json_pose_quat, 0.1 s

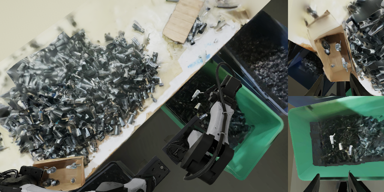R 60 -350 29, 9 -34 -94, -99 9 -12, 43. L 304 385 200, 16 13 -98, 58 -82 -2, 42. Camera 135 20 993, 15 -14 -98, -69 -72 0
{"right": {"position": [0.060, -0.350, 0.029], "rotation": [0.083, 0.655, -0.734, 0.158], "gripper": 0.043}, "left": {"position": [0.304, 0.385, 0.200], "rotation": [0.039, -0.948, -0.301, -0.099], "gripper": 0.042}}

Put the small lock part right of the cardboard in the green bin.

{"right": {"position": [0.087, -0.380, 0.079], "rotation": [0.105, 0.695, -0.685, 0.194], "gripper": 0.044}, "left": {"position": [0.305, 0.385, 0.200]}}
